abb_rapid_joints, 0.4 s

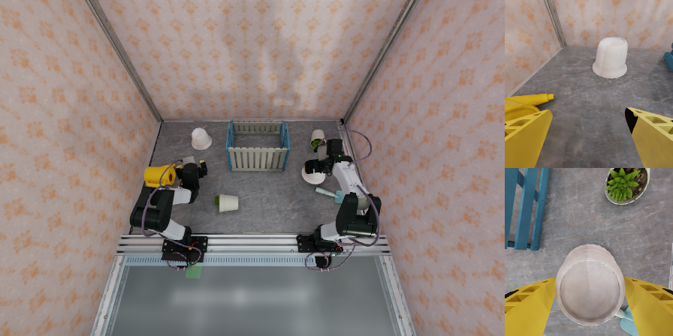R joints -6 83 58 -39 -7 -11, 342 -321 113, 44 7 -89, 13 -99 -1, 86. L joints -5 88 23 39 -24 -8, 376 315 79, 87 28 -41, 29 -96 -5, 93. Camera -160 -4 985, 50 0 -87, 0 -100 -1
T_ROB_R: MoveAbsJ [-6.1,83.3,58.5,-38.9,-6.6,-11.4], vmax, fine, tool0;
T_ROB_R: g_MoveTo 85.8;
T_ROB_L: MoveAbsJ [-5.3,87.7,22.9,38.6,-24.3,-8.4], vmax, fine, tool0;
T_ROB_L: g_MoveTo 93.0;

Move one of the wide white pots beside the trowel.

T_ROB_R: MoveAbsJ [-8.9,87.0,59.5,-35.0,-7.6,-14.3], vmax, fine, tool0;
T_ROB_R: g_MoveTo 74.9;
